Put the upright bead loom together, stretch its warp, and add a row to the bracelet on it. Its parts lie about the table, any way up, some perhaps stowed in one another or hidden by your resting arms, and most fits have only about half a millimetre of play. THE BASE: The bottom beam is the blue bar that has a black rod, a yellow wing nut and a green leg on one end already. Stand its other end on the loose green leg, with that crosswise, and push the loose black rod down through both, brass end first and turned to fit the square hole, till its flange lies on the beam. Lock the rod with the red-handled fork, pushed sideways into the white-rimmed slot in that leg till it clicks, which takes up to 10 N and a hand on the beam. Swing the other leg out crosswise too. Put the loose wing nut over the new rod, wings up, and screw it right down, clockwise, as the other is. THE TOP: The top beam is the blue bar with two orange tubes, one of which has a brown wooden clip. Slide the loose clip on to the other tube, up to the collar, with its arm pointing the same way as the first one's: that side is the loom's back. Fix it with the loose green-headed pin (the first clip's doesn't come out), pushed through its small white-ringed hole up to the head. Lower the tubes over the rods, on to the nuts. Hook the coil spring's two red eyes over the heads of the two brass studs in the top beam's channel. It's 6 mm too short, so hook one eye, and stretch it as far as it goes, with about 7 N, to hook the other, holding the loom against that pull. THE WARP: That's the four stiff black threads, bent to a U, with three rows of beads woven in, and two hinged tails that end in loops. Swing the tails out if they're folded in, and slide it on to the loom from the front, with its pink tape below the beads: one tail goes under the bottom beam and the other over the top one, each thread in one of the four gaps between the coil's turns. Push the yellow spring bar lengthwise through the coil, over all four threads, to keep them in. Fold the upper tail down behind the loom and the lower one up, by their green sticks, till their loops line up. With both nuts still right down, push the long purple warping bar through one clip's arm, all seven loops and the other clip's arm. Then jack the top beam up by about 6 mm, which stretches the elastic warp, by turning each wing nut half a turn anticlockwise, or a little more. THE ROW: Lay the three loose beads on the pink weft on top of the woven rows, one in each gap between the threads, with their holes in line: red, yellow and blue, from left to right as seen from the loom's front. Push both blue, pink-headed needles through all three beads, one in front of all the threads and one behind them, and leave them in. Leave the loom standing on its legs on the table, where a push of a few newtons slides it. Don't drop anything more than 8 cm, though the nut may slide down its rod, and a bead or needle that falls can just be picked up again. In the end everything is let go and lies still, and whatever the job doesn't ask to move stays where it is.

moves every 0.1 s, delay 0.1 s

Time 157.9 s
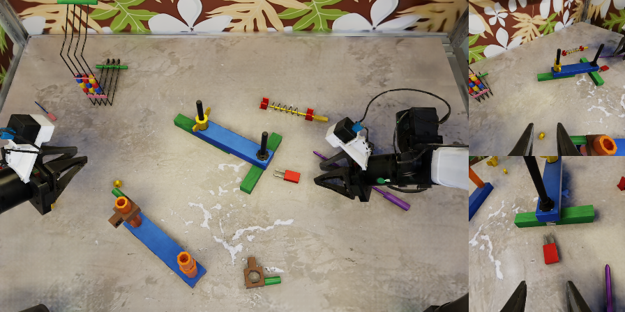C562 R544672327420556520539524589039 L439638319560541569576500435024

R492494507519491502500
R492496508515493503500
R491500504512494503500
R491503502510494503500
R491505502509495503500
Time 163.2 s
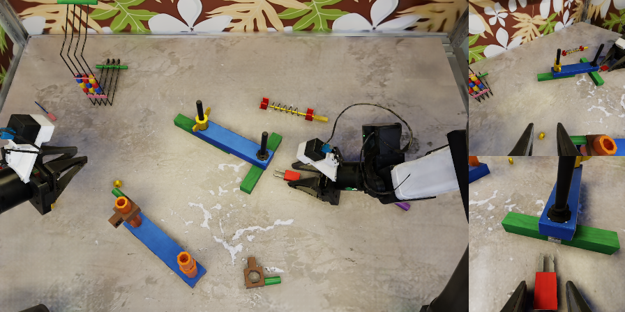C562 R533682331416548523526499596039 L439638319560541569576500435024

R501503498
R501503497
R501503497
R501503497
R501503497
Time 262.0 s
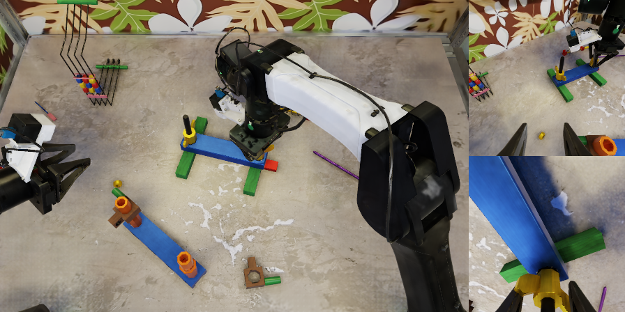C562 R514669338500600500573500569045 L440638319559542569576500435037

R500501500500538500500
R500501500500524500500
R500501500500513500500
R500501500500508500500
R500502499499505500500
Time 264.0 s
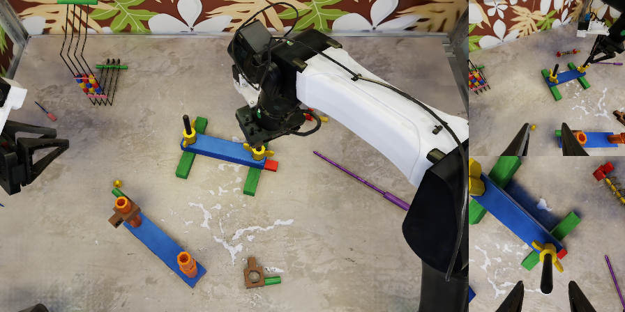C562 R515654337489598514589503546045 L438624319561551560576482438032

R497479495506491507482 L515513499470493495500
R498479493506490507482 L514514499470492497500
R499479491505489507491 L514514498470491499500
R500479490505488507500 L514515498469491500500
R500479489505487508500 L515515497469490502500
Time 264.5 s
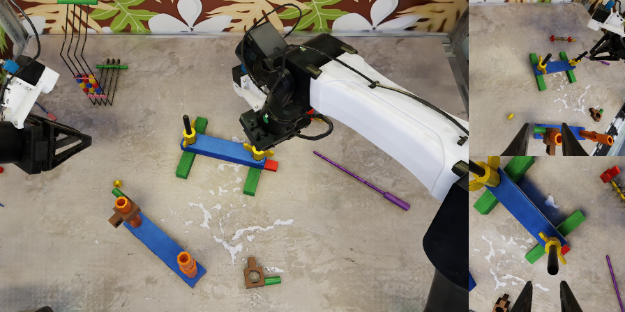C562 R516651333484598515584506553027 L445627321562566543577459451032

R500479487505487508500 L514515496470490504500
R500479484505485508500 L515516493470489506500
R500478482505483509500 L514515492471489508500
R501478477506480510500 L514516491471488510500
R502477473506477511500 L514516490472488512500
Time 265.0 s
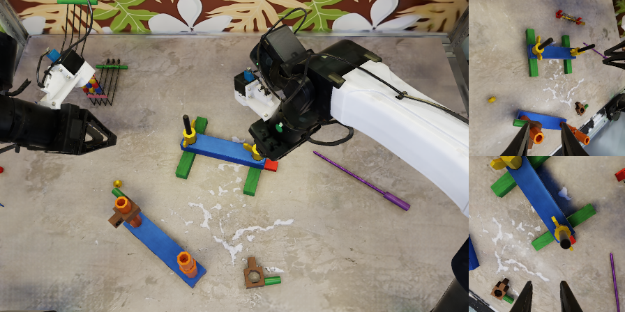C562 R518648327477597512576510565027 L454631321556579524582450472032

R502477468507475513500 L514517489473487514500
R501477465507473514500 L513516488474487516500
R501484463508472515500 L512516487475486518500
R501490463509471516500 L512516486476486520500
R500502464510472516500 L513517484478487520500
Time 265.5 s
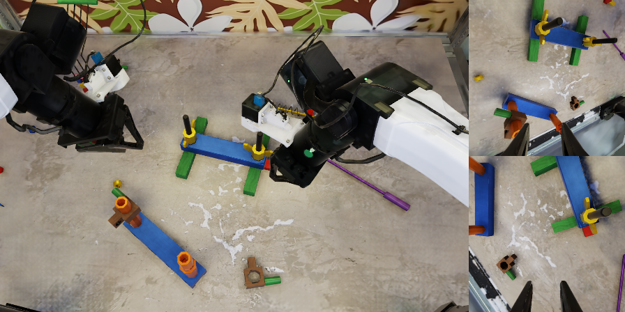C562 R522645313464593506554516582027 L463635321542591505591459493032

R499510467511472516500 L514517483480487520500
R495506478510478514500 L507514485485489517500
R494507480511479515500 L511516484487491515500
R494509480512479516500 L516519484488492513500
R496509479511481515500 L517518484489494511500
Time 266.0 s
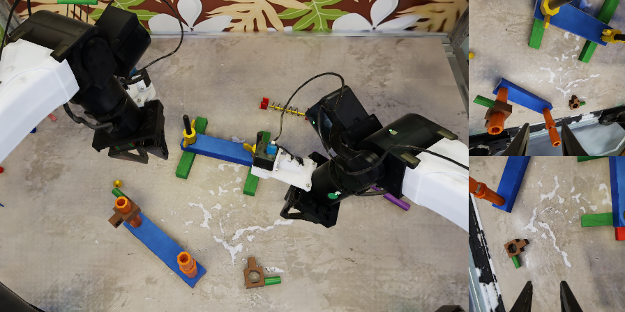C562 R525653300453589498530517594027 L472640318526596493596474508032

R496509478512481515500 L521521483489495510500
R495508480513481516500 L523521483490495508500
R497511477513482516500 L526522483491496507500
R497511476512482516500 L529524481491497507500
R497512476513482516500 L529525480492497506500
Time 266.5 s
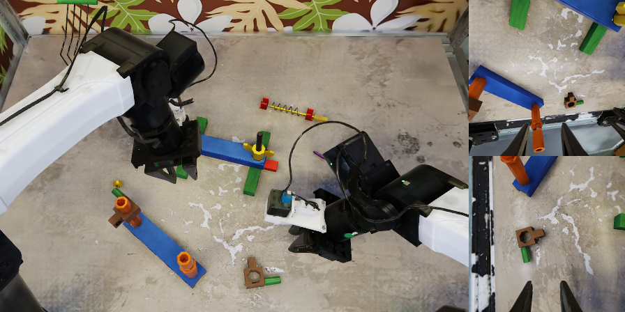C562 R528662289445583494510514599027 L484647312519597482598482512032

R497512476513482516500 L530525479492496506500
R494514479512484515500 L530525476492496505500
R490515484512486514500 L529527473491496506500
R487516487511487513500 L528528472491497506500
R486506493510490512500 L524530470490497507500
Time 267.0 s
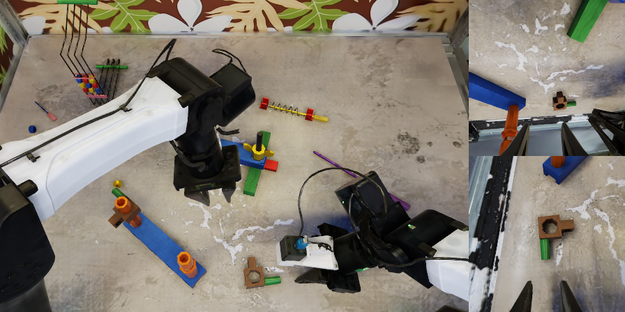C562 R531673278438578491494507600027 L498655304516596477598487512032

R487497499508493510500 L521530469491496507500
R488492503507495509500 L517528471492496507500
R491492501505495507500 L510523476493496507500
R493494498504495506500 L505523479493497507500
R494495497503496505500 L501523482494497507500
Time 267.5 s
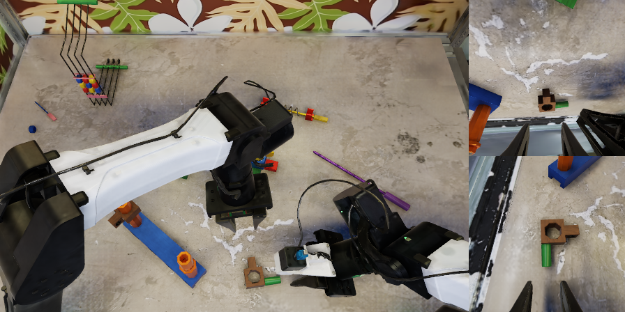C562 R529674278434575492489501599027 L508663296514595471599490514032

R495496497502497504500 L499523482494498507500
R496496498501498503500 L498521482494498507500
R498497499 L496519483494499506500
R499498500 L495518485494499506500
L494517485495499506500
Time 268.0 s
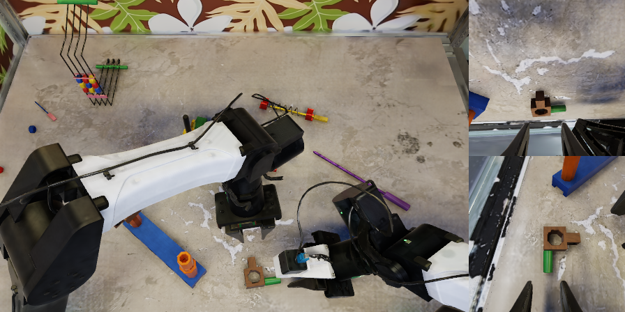C562 R527673278432572491486499599027 L511667293513594470598491515032

L495517485495499507500
L494517484495499507500
L493516485495499507500
L491514488495499507500
L490512489495499507500
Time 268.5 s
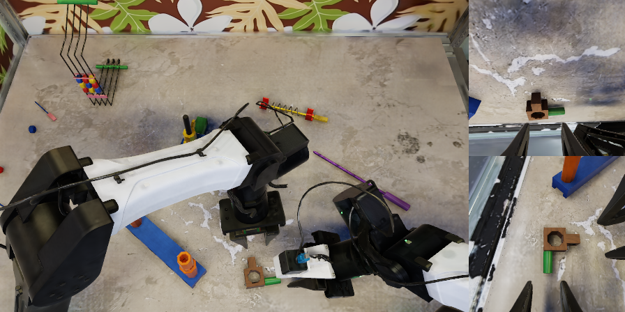C562 R527673278431572492486498599027 L513670291513594469599492515032

L490511490495499506500
L490510490495499506500
L490509490495499506500
L490509491496500506500
L491506492497500505500
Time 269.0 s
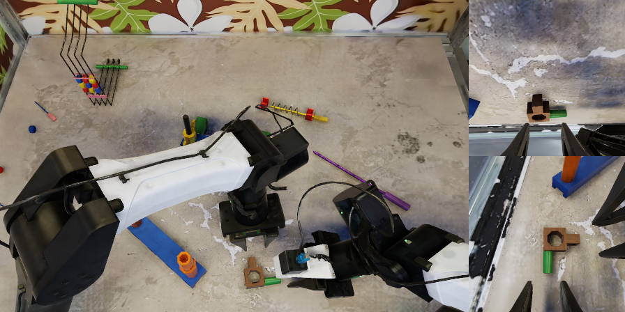C562 R527673278431572492486498599027 L512672290511594467599494516032

L494502494498500503500
L496499497
L498498499
hold
hold
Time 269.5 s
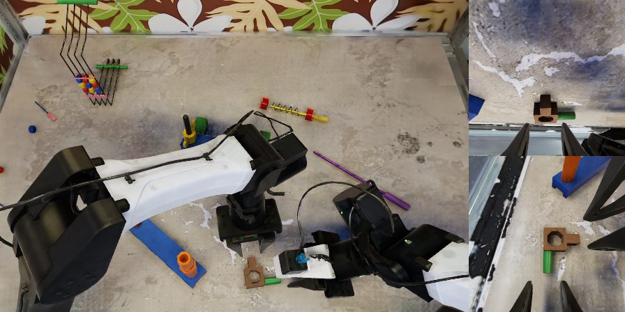C562 R527673278431572492486498599027 L511673288508593465599498516032

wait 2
R499503500 L501502500
R497505500 L501504499
R496507500500500501500 L502505499
R496509501 L504506500501500500500
R495509502 L506507501
R494507503 L506508501
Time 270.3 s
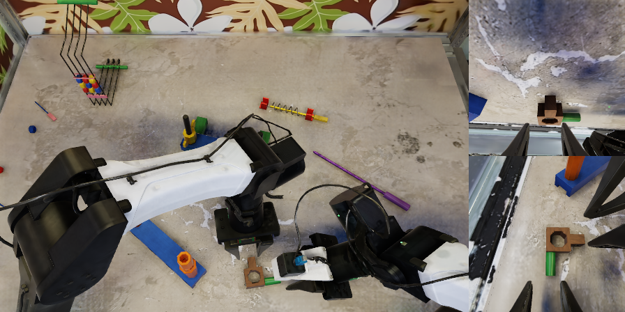C562 R527675277432572490485500599027 L510674287506593464599500516032

R494506504 L505510501
R494507504502501502500 L504513501
R495507504 L504513501
R495508503 L505513501500500500500
R494507504 L505513501
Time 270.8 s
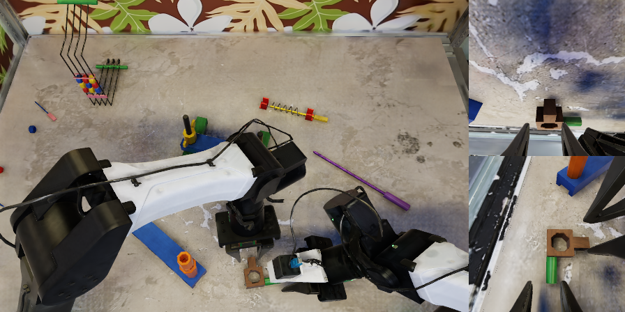C562 R525678276431572489485500599027 L510676286506593464599500516032

R494507504 L505511501
R494507504 L505511500
R494508504 L505511500
R495507504 L505511500
R496508505 L505512500
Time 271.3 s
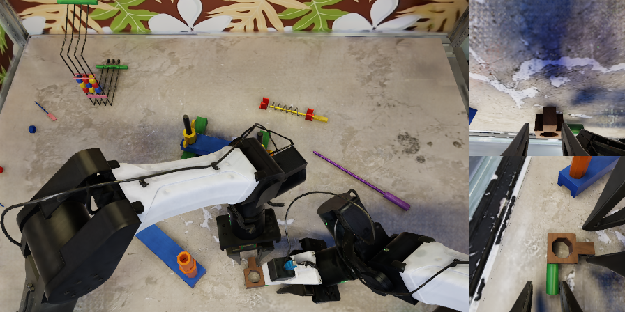C562 R523680276430571489484500599027 L510679286505593464599501516032

R495508505 L505513500
R495508504 L505512499
R497505504 L505509500
R498502506 L505507501
R499502506 L505505502
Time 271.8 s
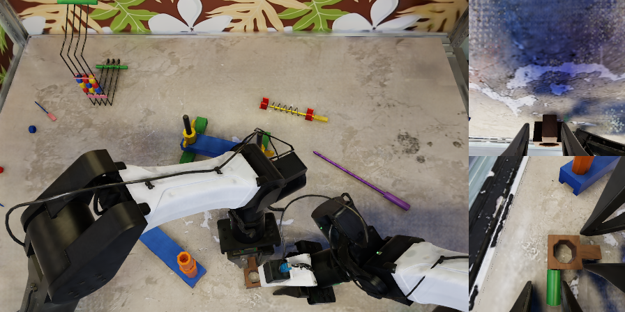C562 R521682276430571489484500599027 L510681285505593464599501516032

R500502505 L504505502
R500502504 L504505502
R500502503 L504505502
R501502502 L503504501
L503502501
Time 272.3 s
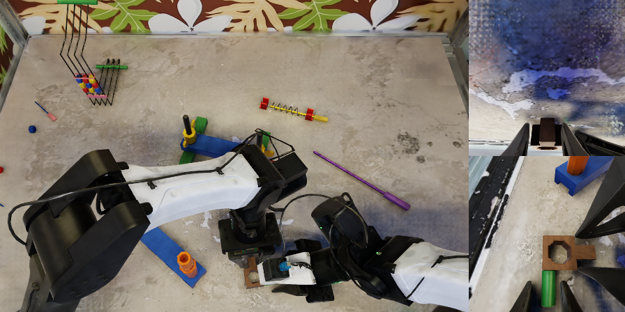C562 R521682277430571491485498599027 L511682285506593464599501516032

L502500501
hold
hold
hold
L500500500500500500468
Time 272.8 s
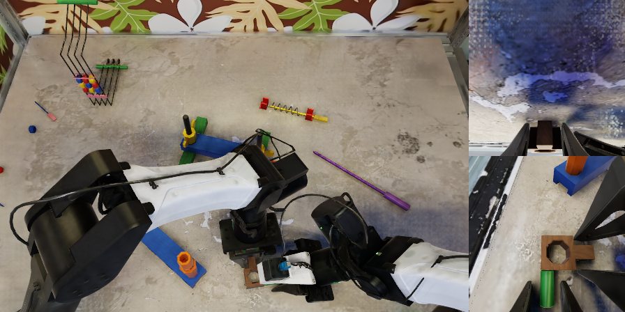C562 R521683277430571491486498599027 L511683285506593464599500516032

L500500500500500500468
L500500500500500500487
L500500500500500500487
L500500500500500500487
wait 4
R500501499499500500473
R500501499499500500473
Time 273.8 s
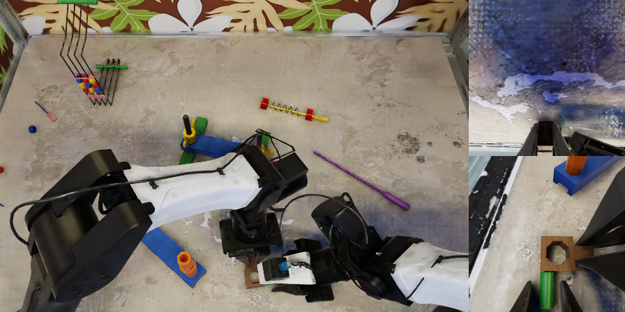C562 R521683277430571491485498599020 L511683285506593464599500516013

R500500500499500500489
R500500500500500500489
R500500500500500500489
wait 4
R503501500
R506501501
R507501500
R509501501
R511501501
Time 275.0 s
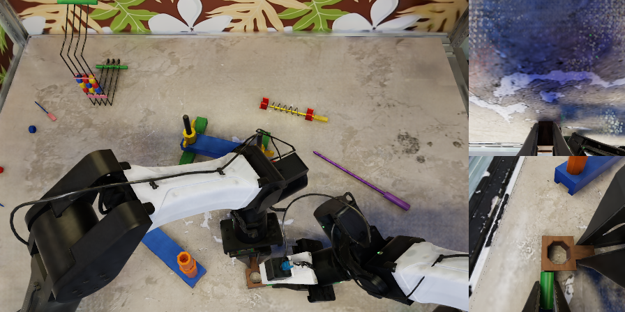C562 R522683277429570490485498599012 L512683285507593464599499517013

R511501501 L498500500
R500500500500500500490 L496500500
R500500500 L495500499
L494500499
L494500499
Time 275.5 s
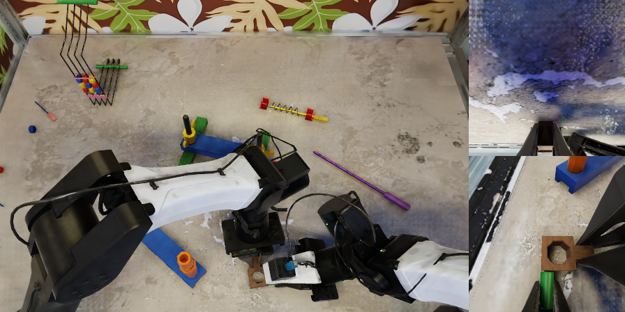C562 R523683277429569490484497599012 L513683286508593465598498518013

R503500501502501499490 L492498498499501503490
R506500501503502498490 L489497497498501504490
R508500501505502498490 L486495496498501506490
R510501500506502497490 L483494494497501508490
R511502500505502496490 L479494491496502509490
R512503501505503495490 L475494490496501511490
R512504500504503495490 L472495489495502512490
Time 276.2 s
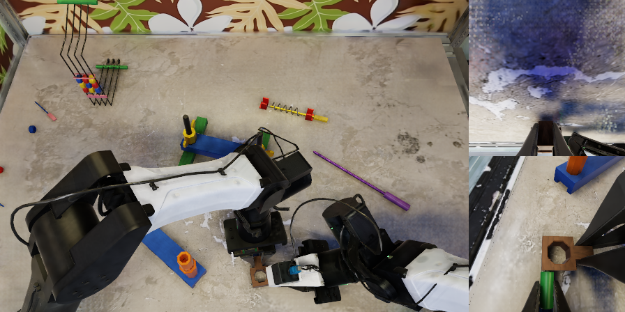C562 R524682277428569495484492598012 L514682286509593465598497517013

R513504500506503496490 L471496489495502512490
R514505501508503496490 L471496489495501512490
R515506502509503497490 L470497489496501513490
R516507504510503496490 L468498490496501513490
R515508504507504495490 L467499491497502514490
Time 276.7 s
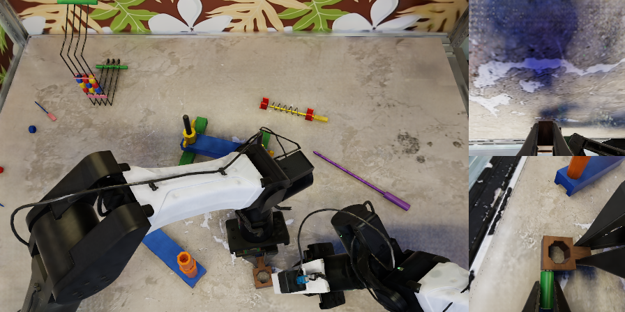C562 R525680277426568501484482597012 L515681285511593464598495518013

R514508504504504495490 L466499491497502514490
R513509504501505494490 L465499491497502514490
R512509503500505494490 L465499491497502515490
R512509503500505494490 L464499491497502515490
R512509503500505494490 L464499491497502515490
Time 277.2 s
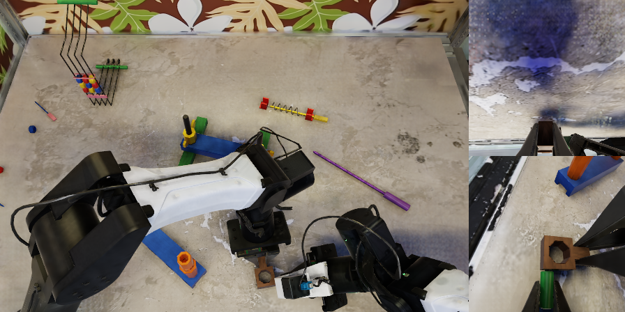C562 R526680277426567503483477596012 L516681285512593464598495518013

R512509503500505494490 L464499491497502515490
R512509503500505494490 L464499491497502515490
R510507502499504493490 L471500493497502512490
R509506501498503492490 L476500494497501510490
R507504501498502492490 L484500496498500507490
R504501501498501493490 L497498499499499501490
R503500502499501495490 L501497500
R503500501498500493490 L502497500
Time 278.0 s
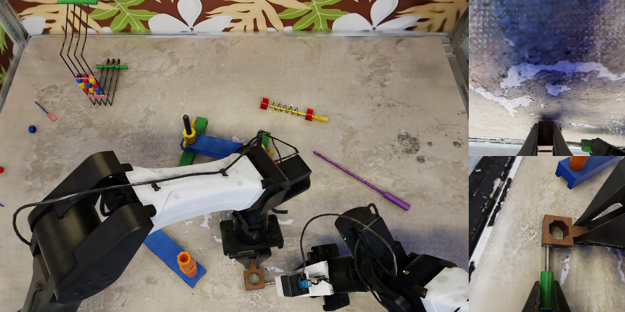C562 R527681277429570503484480597012 L511682284503593464599503516013

R503499501497500491490 L503498499498498498490
R506499501495500490490 L503498499499498498490
R509499501493501490490 L503498499499498498490
R510500502491501493490 L503498499499498498490
R511501501490501495490 L504498500499498498490
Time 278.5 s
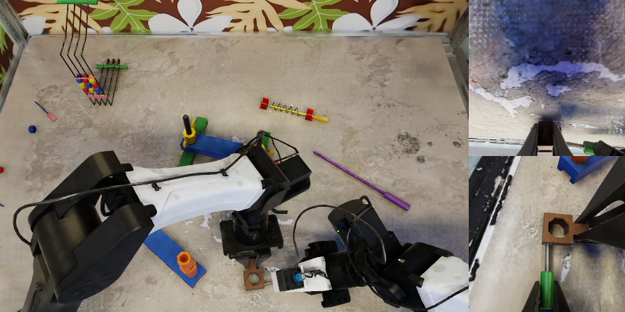C562 R528680277434576498483488598012 L511682284503593464599503515013

R509501501493500497490 L503497499498498498490
R506500499496499498490 L503497499498498498490
R501497500 L503497500
R497493503502498501490 L503498502
R497493503 L502499503
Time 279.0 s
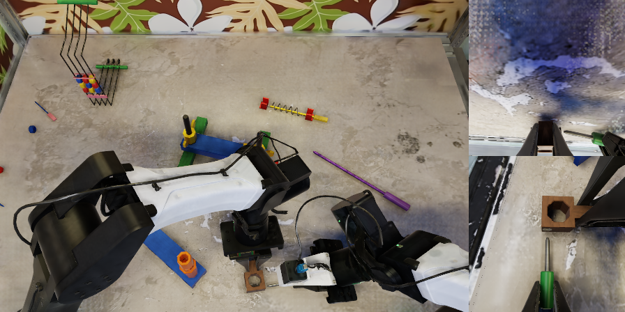C562 R531682277438578492485497599012 L511682283504592462599502516013

R497493503 L502499503
R497494504 L502499503
R496494504502499502490 L502499502
R496495504502499502490 L502499502
R497496503 L502499502
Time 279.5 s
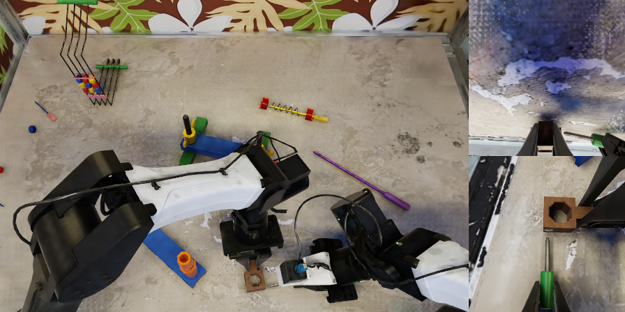C562 R531682277439579492483498599012 L511682284504592462599502517013

R498497502 L502499502
R499498501 L502499501
hold
hold
hold
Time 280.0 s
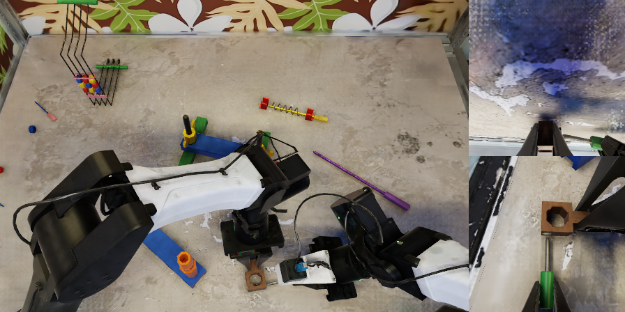C562 R531681278438578492483496598012 L512682284505592462599501517014

hold
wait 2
R502498500
R505498500 L500500500
R507497500
R508497499 L500501500
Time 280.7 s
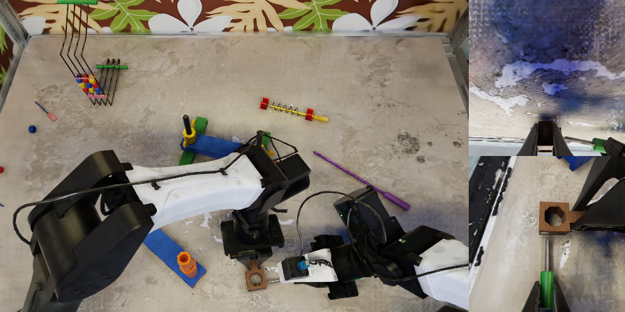C562 R532680278437578493484496599012 L512682284505592462599501517014

R508498498499500499490
R505499497 L499501500500500500527
R503500496 L499501500500500501527
R502501496 L499501499500500501522
R501501497
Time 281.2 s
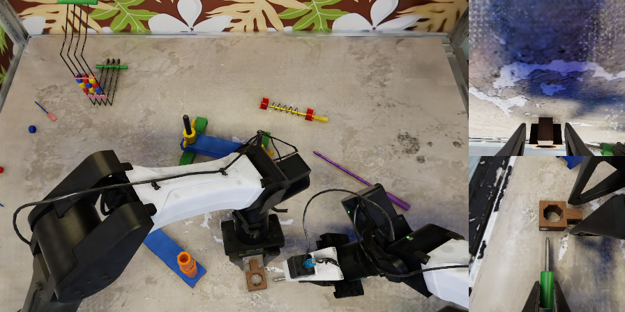C562 R534679279437578494484495599012 L512682284506592462599501517039

R501501498
R501501498
hold
hold
hold
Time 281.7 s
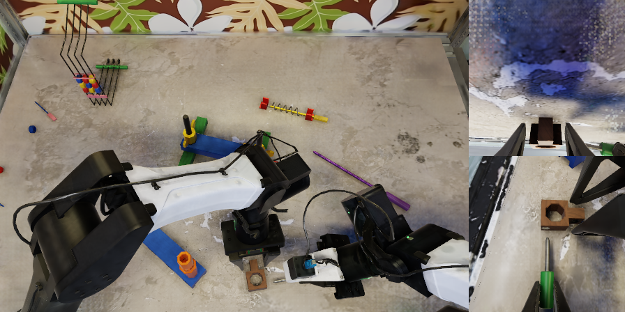C562 R534679278438578493484496599012 L512682284506592462598501517040

hold
L498488506500500499500
L497475513500500497500
L496464519503501493500
L498455525505502488500
L497453526508504483500
L497457525510506480500
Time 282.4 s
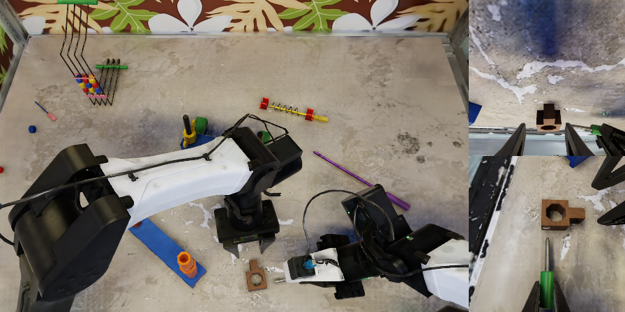C562 R534679278438578493484496599012 L510674290511593465598496519040

R501493511499503500490 L496462524512507478500
R503485523498507501490 L495467522512508477500
R502486535498510502490 L497468523514508476500
R501492538496511502490 L499468524516509475500
R501509531495510501490 L499467524519509475500
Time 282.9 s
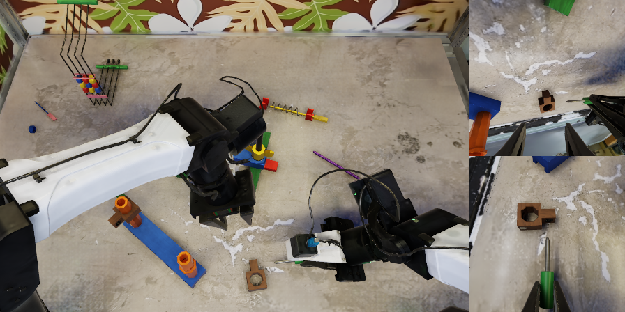C562 R534675287436577498492496600012 L504660298530593477595472513040

R500518529496509501490 L499465523521510475500
R498514520498506502490 L497465523522510476500
R497506515501504502490 L496464524524510477500
R496498511503502502490 L492467525525510479500
R497498508502502502490 L488468525527510480500
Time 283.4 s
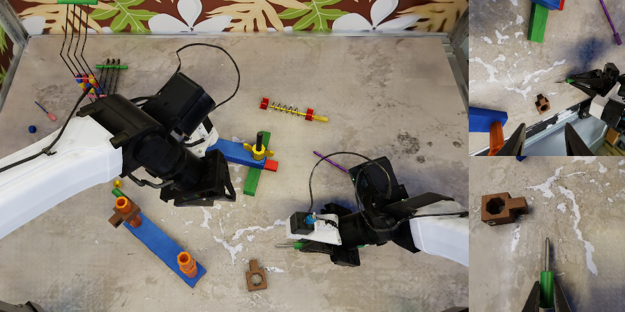C562 R535680293436577498500502600012 L498649305551586495586449499040

R497498506 L482473527527510482500
R498499505 L477476528528510484500
R499499504 L485480524524510487500
R499500503 L484483522525510489500
L481484522526510491500
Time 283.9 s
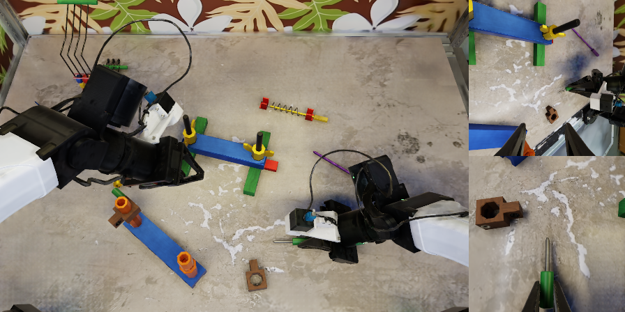C562 R534680295435576501501500600012 L485643312562577514578440482040

L481485519524509492500
L477483520527509493500
L475482519529510493500
L480484516526509494500
L478484515528509496500
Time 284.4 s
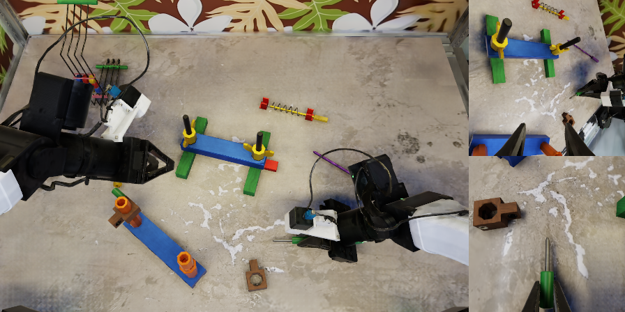C562 R534680295435576501502501600012 L472642317566570528575443467040

L475483515531509498500
L482485512526508498500
L479484512528508500500
L478484511531509501500
L470486509533507504500
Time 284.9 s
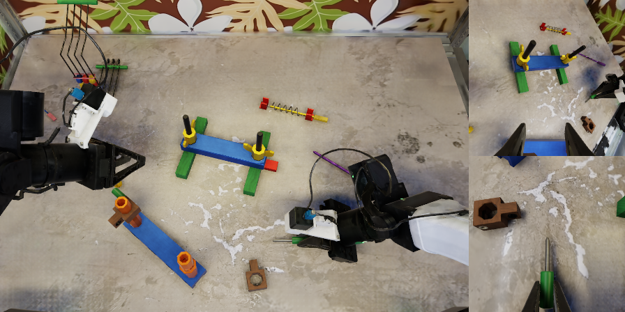C562 R534680295435576501502501600012 L461641319566563541575452453040

L468485508535507505500
L482483507529508505500
L486484506528508506500
L487485506526508506500
L485487505525506506500
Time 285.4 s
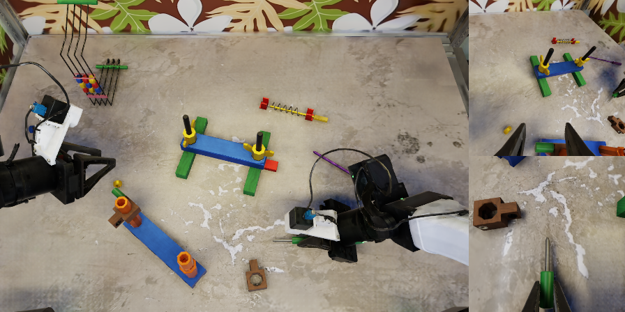C562 R534680295435576501502501600012 L449641319562555556577471443040

L489486506521506505500
L493486505520506505500
L494486505519506505500
L494487504518505504500
L494487505517505504500
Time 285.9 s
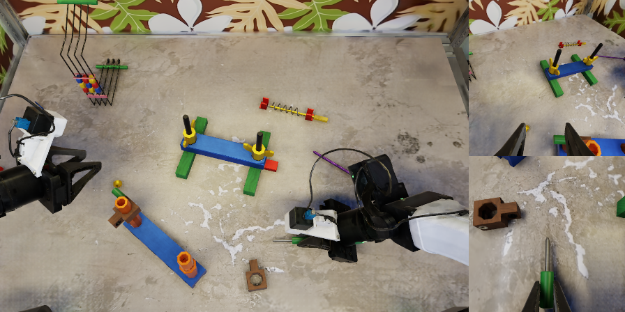C562 R534680295435576501502501600012 L443641318559550564578484440040

L494487505516505504500
L494487504516505505500
L495487504515505504500
L498487504514505503500
L500487505512505502500
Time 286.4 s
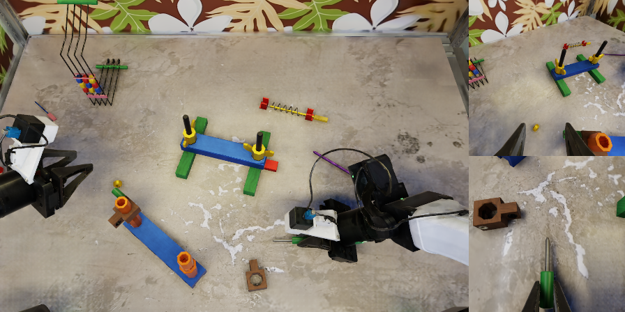C562 R534680295435576501502501600012 L439641318557547568579492439040

L502488505510505502500
L502488505510505502500
L502488505509504501500
L502488505509504501500
L502490505508504501500
